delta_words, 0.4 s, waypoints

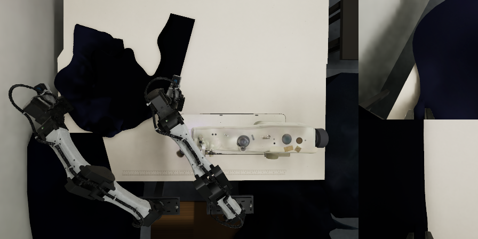R -3 954 101, 16 79 59, 97 -2 -24, 9. L -495 971 66, -25 84 49, 88 -1 47, 9. Camera 993, 2 100 -2, 100 -2 0

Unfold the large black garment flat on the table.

R right 12 up 58 away 6 tipaway 3 ccw 1 close 9 L left 6 up 18 away 6 tipaway 1 ccw 2 tipleft 2 close 9
